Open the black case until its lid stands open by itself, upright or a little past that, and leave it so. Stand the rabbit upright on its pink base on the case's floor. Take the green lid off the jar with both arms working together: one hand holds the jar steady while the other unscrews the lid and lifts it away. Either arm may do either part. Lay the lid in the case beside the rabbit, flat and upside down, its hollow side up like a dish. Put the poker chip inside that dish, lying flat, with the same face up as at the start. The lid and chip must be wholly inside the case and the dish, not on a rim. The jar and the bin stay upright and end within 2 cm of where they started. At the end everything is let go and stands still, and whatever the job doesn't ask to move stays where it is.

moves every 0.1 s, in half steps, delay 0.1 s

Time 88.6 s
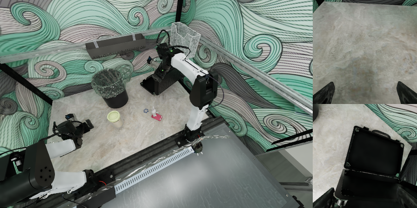C554 R503626407474584547549469581096 L371669330461556573587496549096

R514446465518510504500
R513458466511508505500
R513472466506506505500
R513480466503506503500
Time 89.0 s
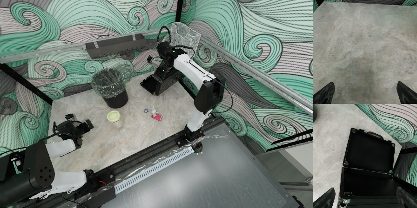C554 R504619403475580555551463578096 L371669330461556573587496549096

R513484466501506503500
R513484466500506504500
R513484466500504504500
R514484465
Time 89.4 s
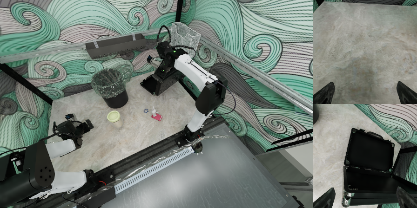C554 R504618400475580555551462577096 L371669330461556573587496549096

R513486466
R513490473
R512492479
R512494484
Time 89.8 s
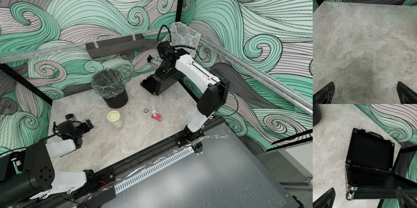C554 R504616398475579555551462577096 L371669330461556573587496549096

R512494484
R512494484
R509492486
R506492492
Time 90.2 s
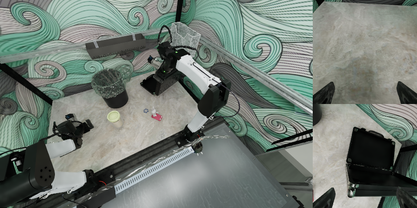C554 R505616397475580555552463577096 L371669330461556573587496549096

R502498496
hold
R499504502
hold
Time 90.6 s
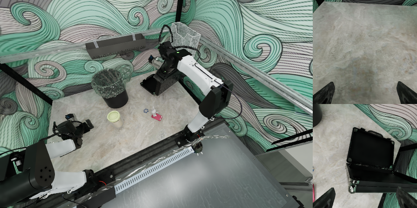C554 R506615396475579556553463576096 L371669330461556573587496549096

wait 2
R496510476500516504491
R491520452500532509491
R488528431501544516494
R490520431505554522500
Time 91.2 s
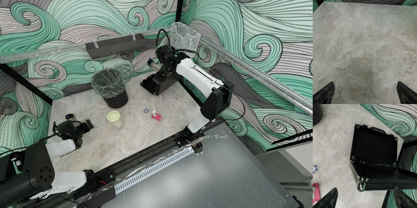C554 R504619390478580555558465574087 L371669330461556573587496549096

R495520440508562526490
R494526447510566527491
R495534449509568524495
R496538452509570524500
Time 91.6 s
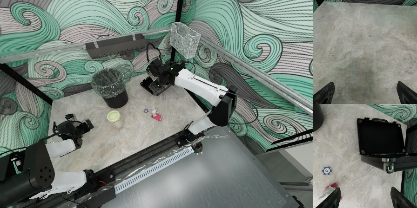C554 R501625376485579560575470559078 L371669330461556573587496549096

R496538452509570524490
R498544451506570520490
R497554450504568520495
R495562449501568516500
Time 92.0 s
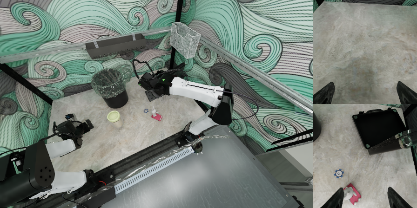C554 R496631366493576564591479535069 L371669330461556573587496549096

R496564447501568518500
R495558449501568518500
R503536469505552513500
R505528476506548511500
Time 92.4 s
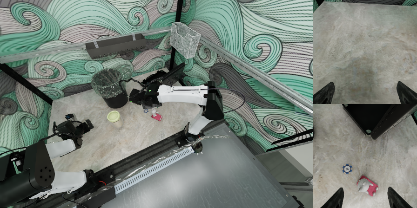C554 R492641355503578562599488510069 L371669330461556573587496549096

R505518480508544512500
R502520477507540510500
R501516483506532505500
R505514494505526503500
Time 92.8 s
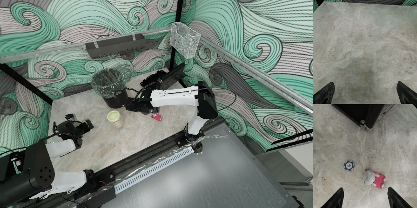C554 R491646350509579561599496491069 L371669330461556573587496549096

R508512502506522501500
R509514504505518498500
R510516502506514496500
R508520502505512494500
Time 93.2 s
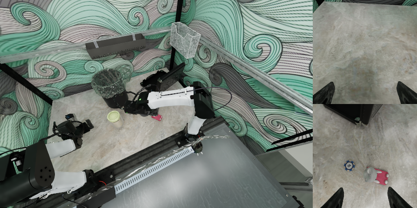C554 R491649349512579561598501480069 L371669330461556573587496549096

R510522502505510494500
R510524502504510491500
R512520503504508491500
R512516503504506491500
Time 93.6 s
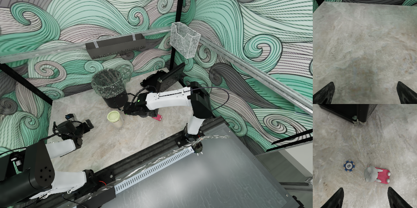C554 R490651349514579560597502475069 L371669330461556573587496549096

R512510503504502491500
R512510503504502491500
R514508504503500488500
R514508504503500488500
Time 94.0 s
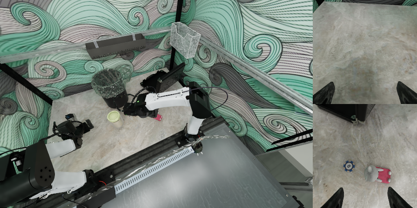C554 R490652349514579560596503473069 L371669330461556573587496549096

R514506504503500488500
R512504503502500490500
R510500502503500493500
R507498503
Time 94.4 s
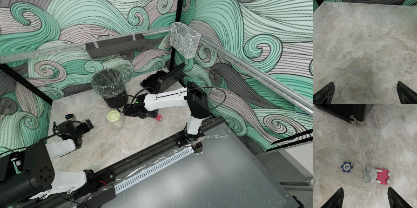C554 R491653349517578561596501473069 L371669330461556573587496549096

R505498503
hold
hold
hold
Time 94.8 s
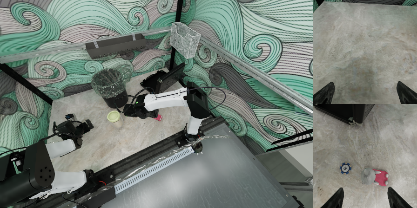C554 R492652349518577562596499473069 L371669330461556573587496549096

hold
R505528509
R512556517
R507558519
R496550529499498506500
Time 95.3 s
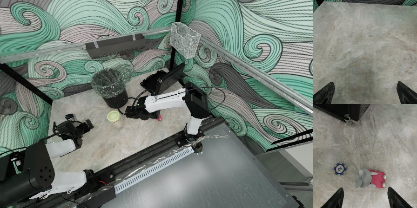C554 R495658350521576561596496473069 L371669330461556573587496549096

R485540537499498511500
R487532534500498509494
R484522526501496507494
R480510515501496507488
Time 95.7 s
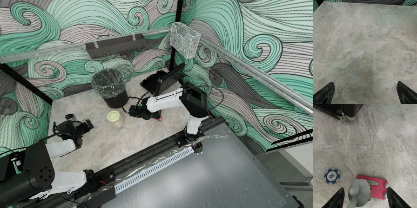C554 R497664354521577561596496472065 L371669330461556573587496549096

R482504511501496507488
R487502509500498504488
R490502508500498504488
R491500509500498504488
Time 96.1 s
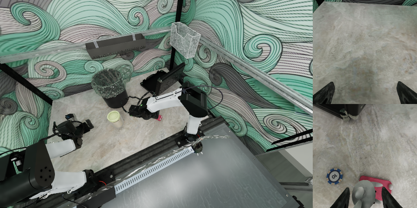C554 R495665354519577561596497473048 L371669330461556573587496549096

R492500507500498504488
R493500506500500504488
R495500502501500503488
R495500502501500503488
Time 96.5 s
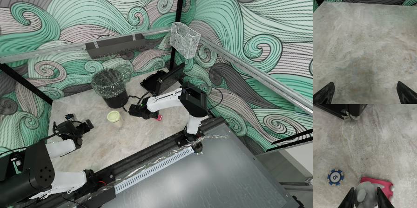C554 R495665355519577561596498474036 L371669330461556573587496549096

R495500502501500503494
R497500501499500502494
R496496498499500502494
R496494498499500502504
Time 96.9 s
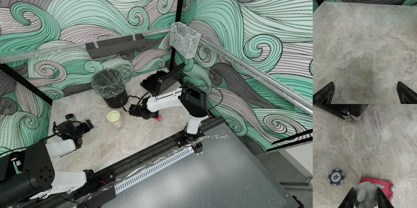C554 R495665355518577562597498474035 L371669330461556573587496549096

R484462517
R472428533500502504500
R459424556
R458440567499500502500
R466468568497498497500
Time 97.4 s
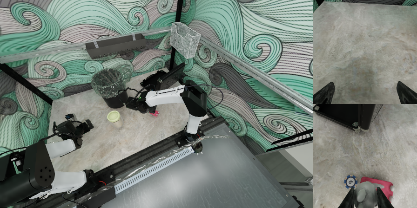C554 R489656362515577563596505472035 L371669330461556573587496549096

R468482569496496494500
R463480571496494498500
R458476573497494501500
R454476576497492505500
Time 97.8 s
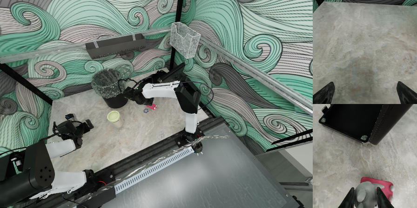C554 R485654375517576562595503470035 L371669330461556573587496549096

R453476578497492505500
R455478578497492505500
R456478581498492508500
R458478582498492508500
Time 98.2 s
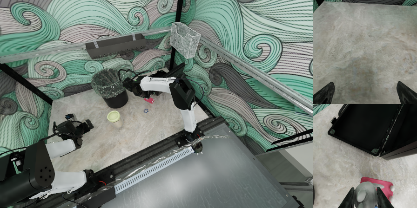C554 R480651388517577562595503470035 L371669330461556573587496549096

R460478581497492507500
R470480585497492507500
R483486585496492505500
R498490581497492503500
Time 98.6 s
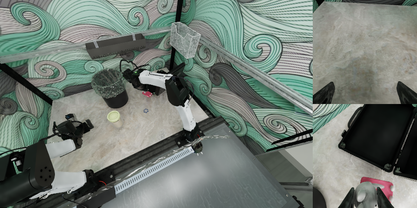C554 R477649402514577562595506471035 L371669330461556573587496549096

R510492579496494500500
R518492576496492500500
R520492575497492501500
R528494572498492499500
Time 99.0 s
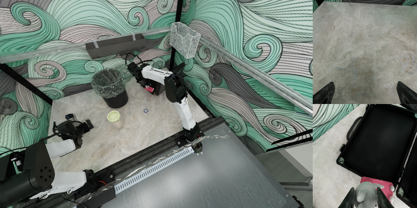C554 R481650416516578561595504470035 L371669330461556573587496549096

R529494575498492499500
R527492576499492502500
R526492578501492503500
R528494577501492503500
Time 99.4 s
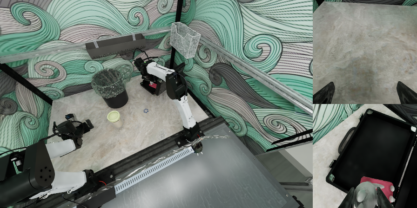C554 R490651427518579559595500469035 L371669330461556573587496549096

R527494576501492503500
R528496579501490503500
R528498577502490501500
R532500574502490501500
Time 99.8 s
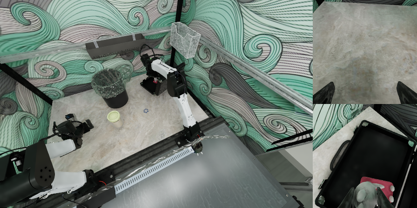C554 R499652439520579558595499469035 L371669330461556573587496549096

R532510570502490501500
R529516562502490501500
R521518554503490503500
R510512549506490505500
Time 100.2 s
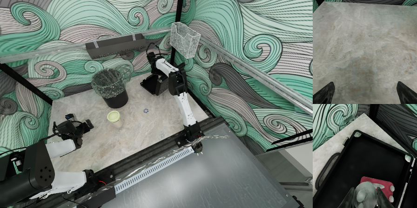C554 R508656449522579557595495470035 L371669330461556573587496549096

R493498539507492508500
R482498529509492509500
R477504522509492509500
R478510519507494508500
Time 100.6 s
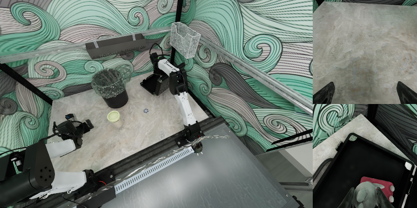C554 R511659453522579557596495471035 L371669330461556573587496549096

R483516514506494507500
R483510514506494507500
R485510513506496507500
R485506513505496509500
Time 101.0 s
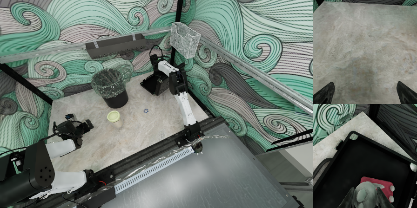C554 R511662453521579558596494472035 L371669330461556573587496549096

R484506515507496510500
R485506513505496509500
R485506509504496506500
R487506505501496507500
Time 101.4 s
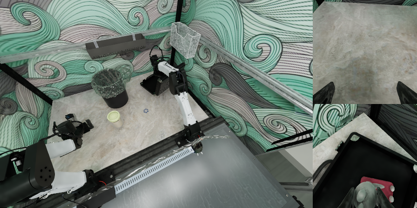C554 R511663454521578560596496472035 L371669330461556573587496549096

R488506503501496507500
R488506503499496506500
R487506500499496506500
R487506499497496505500
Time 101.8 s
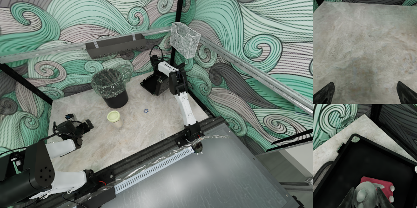C554 R510663455520577561596497472035 L371669330461556573587496549096

R489506499497496505500
R490506498
R492504498
R493504497
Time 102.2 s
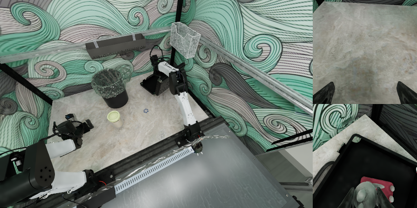C554 R510663455519577561596498472035 L371669330461556573587496549096

R493504497
R495504497
R495504497
R495504497
R495504496
R496504498
R497504497
R499504497
R499504497
R499504497
R499504497
R499504497
R499504497
R499504497
R499504497
R499504497498500499534
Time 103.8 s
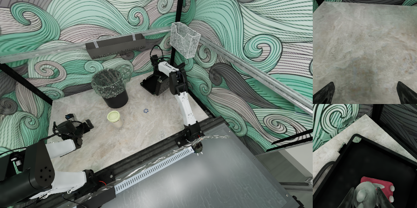C554 R510663456519577561596498473035 L371669330461556573587496549096

R499504497498500499534
R506500501502502496521
R513494506505504494500
R512492508508506493500
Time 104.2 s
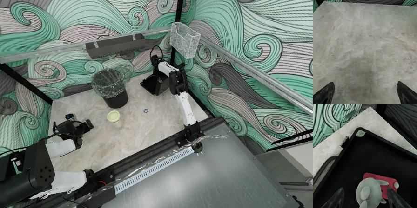C554 R508665454514580558597501476068 L371669330461556573587496549096

R510486511510506493500
R506472501509504495500
R499462488506504496500
R477452469507496499500
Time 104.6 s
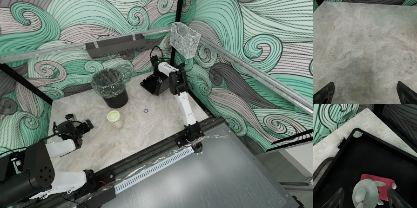C554 R510666454517580558597498474068 L371669330461556573587496549096

R454432452508490502500
R440418444510486502500
R428404451516482508500
R425408457520478509500
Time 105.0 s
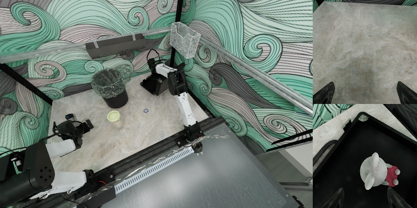C554 R503666446516581556598494480068 L371669330461556573587496549096

R427424458519476511500
R425440457519474511500
R419448456518470513500
R415450454518468513500
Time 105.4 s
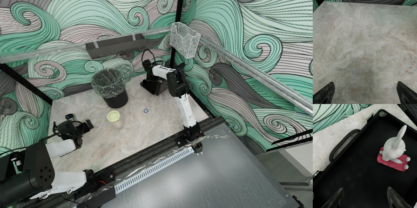C554 R493663437509579561600496491068 L371669330461556573587496549096

R413448455521466516500
R413448455522464519500
R415450456523462522500
R415450456524460524500
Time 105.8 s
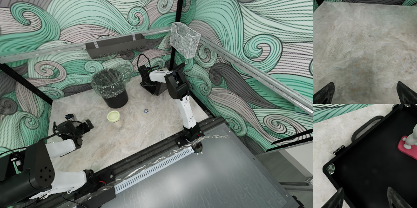C554 R482666427498578563600497507068 L371669330461556573587496549096

R415452454525458527500
R418452449528456530500 L518486504494496493500
R417450446530454531500 L538472509488494488500
R421446442531454534510 L551454515484492482500
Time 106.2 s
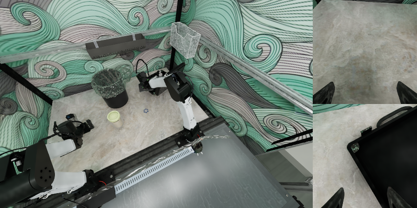C554 R474670416481574564597502526068 L373669330463559572587496549096

R422438440532454535510 L548446516483488479500
R432432433532454535505 L546458506476484476500
R438430429531456534500 L552476493469482472500
R444424426531456534500 L555480486467482472500
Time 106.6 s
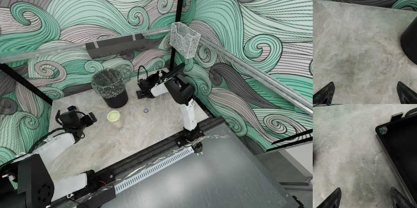C554 R468673404462568563589507546077 L382658336468565569586490550096

R447418425529458533500 L557478482471480473500
R450418422530460531500 L558472480472480476500
R452420418528460530509 L559472481472480476500
R457426416526460530509 L560470486472480476500
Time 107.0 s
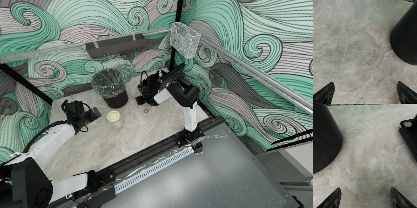C554 R464672390446560559578509562079 L393653338474576560582485555096

R460430415524460529506 L558476485472478476500
R460432415522460530500 L558486485467480476500
R459432413522460530500 L557488482466482478500
R459432413522460530500 L554486483466484478500
